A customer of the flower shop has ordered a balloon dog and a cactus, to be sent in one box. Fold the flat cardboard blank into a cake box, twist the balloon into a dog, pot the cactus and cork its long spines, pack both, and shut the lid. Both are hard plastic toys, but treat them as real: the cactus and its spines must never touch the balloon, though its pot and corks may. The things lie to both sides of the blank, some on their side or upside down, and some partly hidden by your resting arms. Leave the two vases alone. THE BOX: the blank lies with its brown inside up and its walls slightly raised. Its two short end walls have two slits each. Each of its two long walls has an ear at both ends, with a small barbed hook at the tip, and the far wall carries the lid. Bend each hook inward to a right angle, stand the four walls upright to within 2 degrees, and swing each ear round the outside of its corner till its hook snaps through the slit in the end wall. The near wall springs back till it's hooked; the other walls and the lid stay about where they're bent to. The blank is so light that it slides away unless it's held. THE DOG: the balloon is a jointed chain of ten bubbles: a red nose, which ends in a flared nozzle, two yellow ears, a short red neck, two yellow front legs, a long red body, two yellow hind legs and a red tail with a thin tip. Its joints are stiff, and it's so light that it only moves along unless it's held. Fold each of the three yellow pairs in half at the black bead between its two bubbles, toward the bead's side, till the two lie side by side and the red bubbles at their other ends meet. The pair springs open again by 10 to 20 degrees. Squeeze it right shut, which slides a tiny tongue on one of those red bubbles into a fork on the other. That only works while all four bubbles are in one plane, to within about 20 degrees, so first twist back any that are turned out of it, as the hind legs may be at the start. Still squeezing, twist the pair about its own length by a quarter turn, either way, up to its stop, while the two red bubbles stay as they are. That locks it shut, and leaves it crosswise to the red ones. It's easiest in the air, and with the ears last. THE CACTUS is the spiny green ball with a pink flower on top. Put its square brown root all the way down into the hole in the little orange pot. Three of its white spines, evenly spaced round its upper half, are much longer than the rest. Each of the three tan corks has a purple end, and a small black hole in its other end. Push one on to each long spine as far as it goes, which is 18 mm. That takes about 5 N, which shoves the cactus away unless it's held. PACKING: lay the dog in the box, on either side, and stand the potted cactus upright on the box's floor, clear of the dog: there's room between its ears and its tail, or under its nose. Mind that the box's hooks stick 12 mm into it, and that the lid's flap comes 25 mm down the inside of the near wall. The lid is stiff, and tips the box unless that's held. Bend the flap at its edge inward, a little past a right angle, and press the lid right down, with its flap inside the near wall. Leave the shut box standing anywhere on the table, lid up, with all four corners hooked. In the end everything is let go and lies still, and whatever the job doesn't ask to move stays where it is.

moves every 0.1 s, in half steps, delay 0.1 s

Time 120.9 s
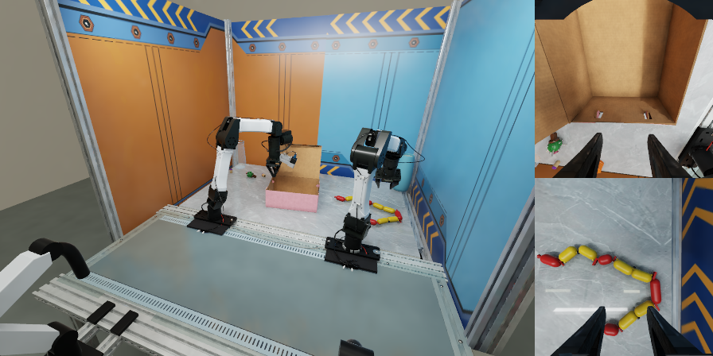C523 R639618512516591538594498467048 L511616549505600501477502403053

R537538463484490515500 L500470506509500495500
R545544455482492515500 L500468506509500495500
R535542461484492515500 L498470507509500495500
R521542471486490514500 L500468506509500495500
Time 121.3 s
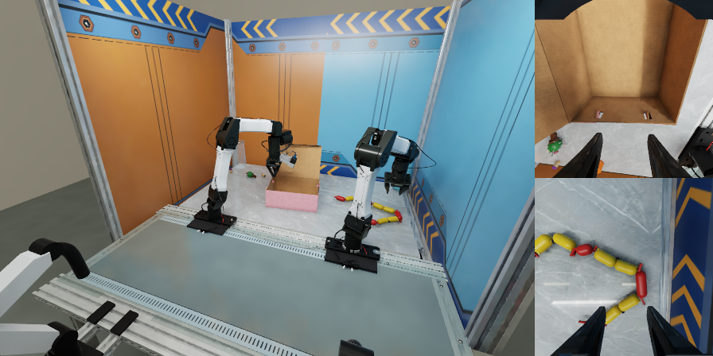C523 R646622507514594532594497467048 L511616549505600501477502403053

R515540477488490513500 L500470506509500495500
R514540480490492512500 L500470506509498495500
R514538480490494512500 L498468507509498495500
R511534483491494510500 L498470507509498495500
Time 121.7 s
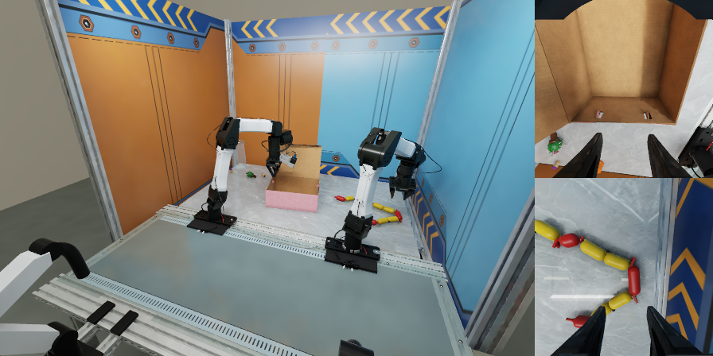C523 R651627502511596527595498468048 L511616549505600501477502403053

R510530488493494509500 L500470506509500495500
R509528490493494509500 L500470506509500495500
R509528490495496508500 L498470507509500495500
R509528490495496508500 L500468506509498495500
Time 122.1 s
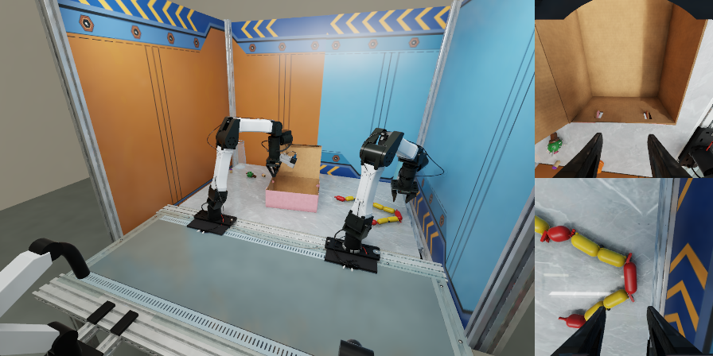C523 R652629500510597524595498469048 L511616549505600501477502403053

R509526490495496508500 L500470506509500495500
R506526493495496508500 L500470506509500495500
R503522497497496510500 L500470506509500495500
R502518499496496508500 L498468507509498495500
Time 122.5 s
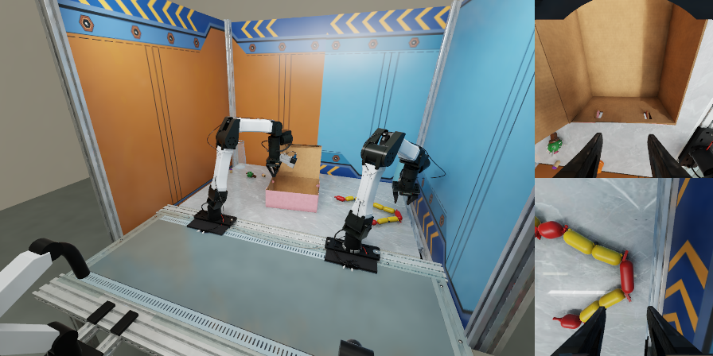C523 R653631499510597523595498469048 L511616549505600501477502403053

R502516499498496507500 L500470506509498495500
R500516500499496509500 L498472505507500495500
R500516500499496509500 L498474505507500495500
R500516500497496510500 L498474505507500495500
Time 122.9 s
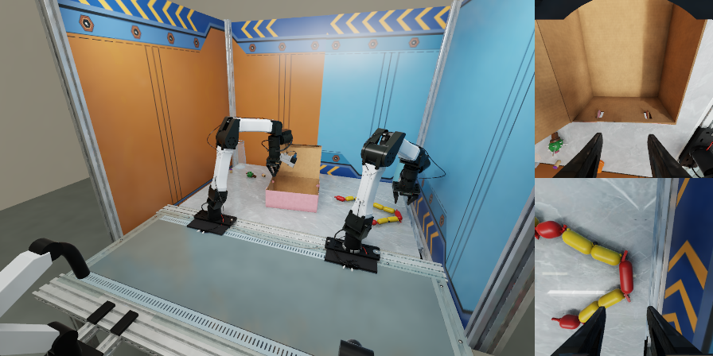C523 R654631499510597523595498469048 L511616549505600501477502403053

R500516500497496510500 L498474505507498495500
R497516499497496510500 L498474505507498495500
R497518497497496510500 L498474505507498495500
R495518498497496510500 L498474505507500495500
R495518498497496510500 L498474505507500495500
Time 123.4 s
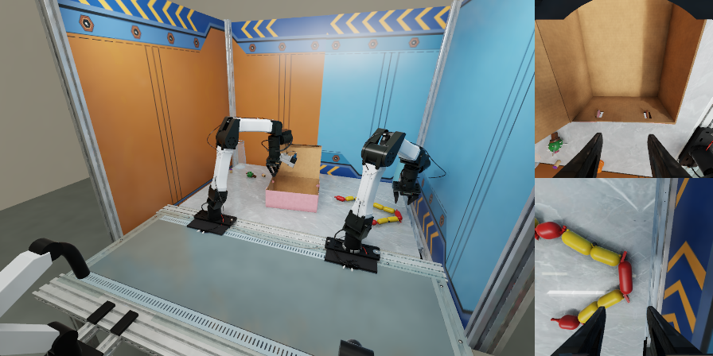C523 R654631499510597523595497469048 L511616549505600501477502403053

R497518497497496510500 L498476505507500495500
R495518498497496510500 L498482505507498497500
R495518498497496510500 L498484505506498498500
R495518498497496510500 L498484505506500498500
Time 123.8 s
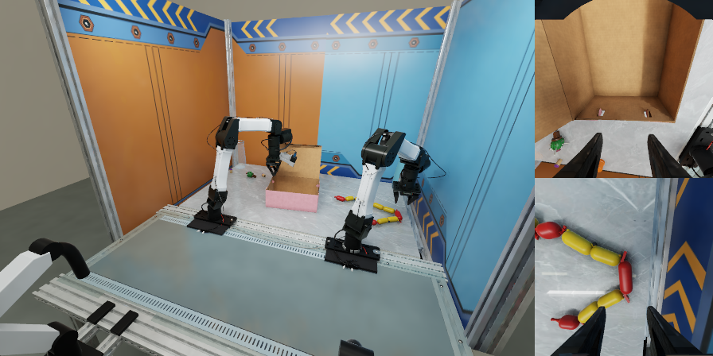C523 R654631499510597523595497469048 L511615549506600502477503403053

R497518497497496510500 L500484504505500496500
R495518498497496510500 L500484504505500496500
R495514498499498509500 L500484504505498496500
R496510500499498509500 L500484504505498496500
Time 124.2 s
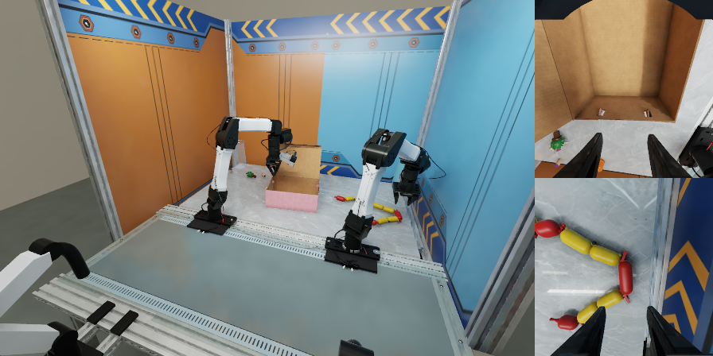C523 R654632499509597522595498470048 L511615549506600502477503403053

R496510500499498509500 L500484504505500496500
R496510500499498509500 L500484504505500496500
R495510498499498509500 L500484504505500496500
R495510498499498509500 L500484504505498496500
R493510498500498506500 L500484504505498496500
R492506501500498506500 L500484504505498496500
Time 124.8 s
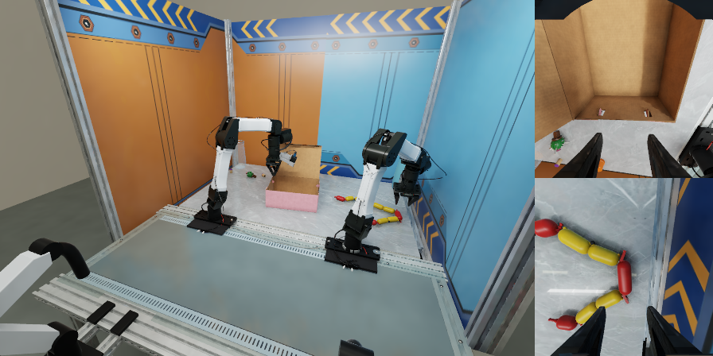C523 R655632499509597522595498470048 L511615549506600502477503403053

R492506501500498506500 L500484504505500496500
R496536508500496506500 L500484504505500496500
R500558513500494506500 L500486504
R500566513500494506500 L500488504
R496570512500494506500 L500488504
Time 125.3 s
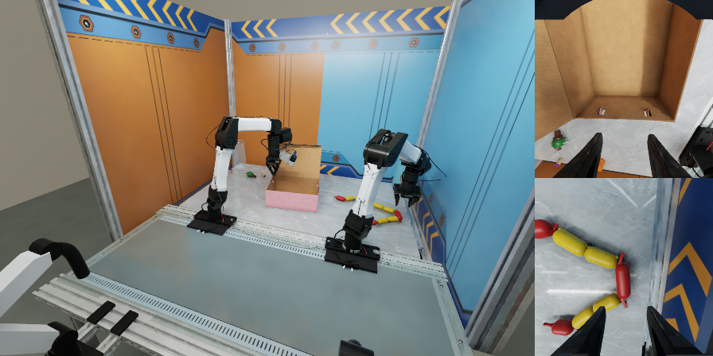C523 R656636500508597521595498470048 L511614549506600502477504403053

R496558512502494506500 L500488504
R499552513503494503500 L500488504
R496546512501494504500 L500490504
R492542512502496506500 L500490504
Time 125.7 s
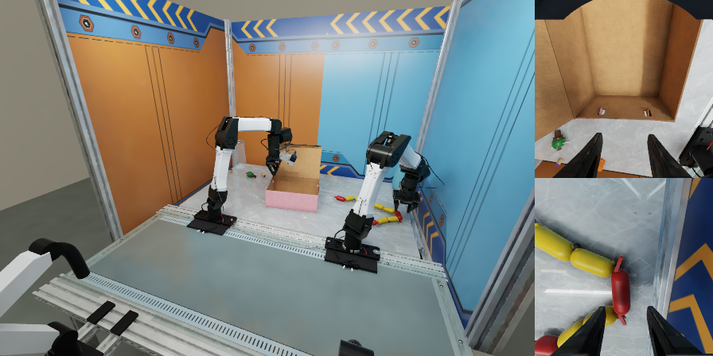C523 R657643500508597521596499471048 L511614549507600503477504403053

R491538510502496506500 L499490503
R488536509502496506500 L499492503
R486536507500496506500 L500494504
R484536508501496508500 L499494503
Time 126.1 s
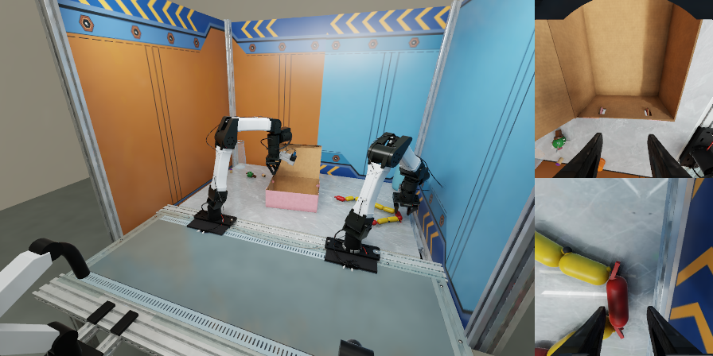C523 R658646501509597522596498471048 L511613549507600503477505403053

R484538508501496508500 L499494503
R483532506501496508500 L499494503
R482526504501496508500 L499494503
R481520505501496508500 L499494503
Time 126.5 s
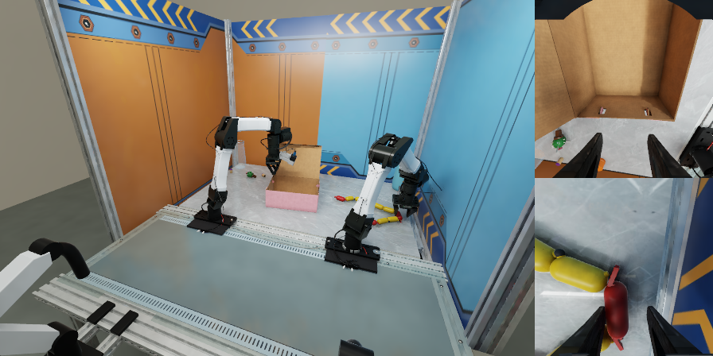C523 R658649502509597522596498471048 L511613549507600503477505403053

R480520503501496508500 L501494502
R480520503501496508500 L501496502
R480520503499496509500 L501496502
R480518503499496509500 L501496502
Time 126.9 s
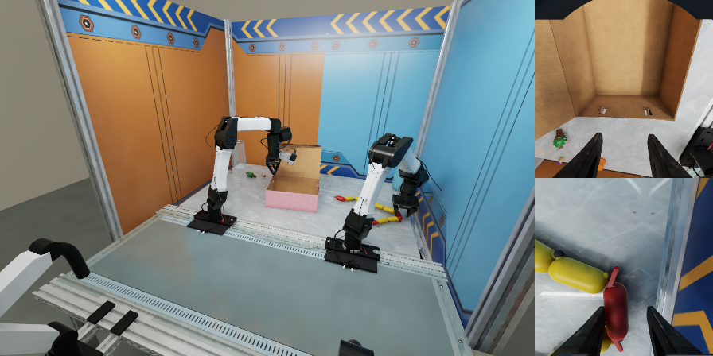C523 R659649502509597522596498472048 L511613549507600504477505403053

R480518503499496509500 L501496502
R479518501499496509500 L501496502
R481518501499498509500 L501496502
R481518501499498509500
R481518501501498508500
R481518501499496509500
R481518501499496509500
R481518501499498509500
R481518501499498509500
R481518501499498509500
R481518501499496509500
R481518501499496509500
R481516501501498508500
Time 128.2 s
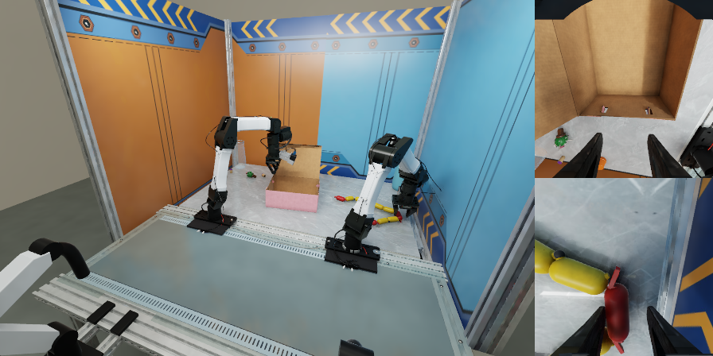C523 R658649502509597522596498472048 L511613549508600504477506403053

R483514500500498506500
R483512500500498506500
R485510501500498506500
R486510503500498506500
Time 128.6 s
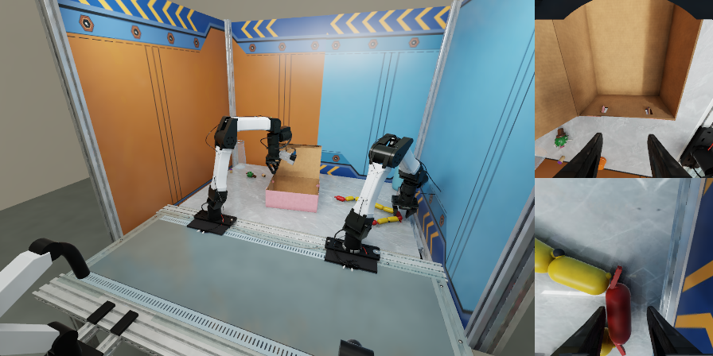C523 R658650502508597522596499472048 L511613549508600504477506403053

R486510503500498506500
R486510503500498506500
R482514503500498506500
R478518504500498506500
R475520503
R487510500
R500500500
R504498500
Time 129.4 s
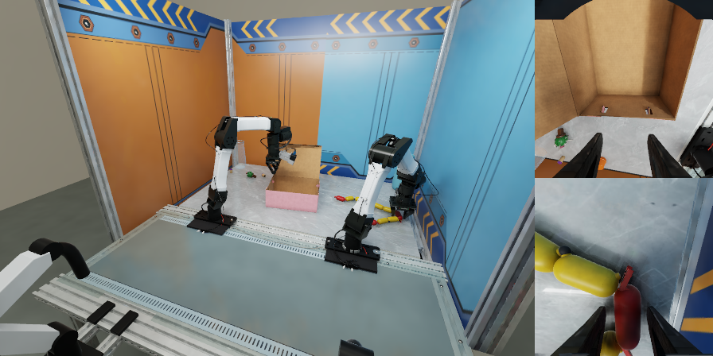C523 R656651502506598521596500473048 L511613549508600504477506403053

hold
hold
hold
hold
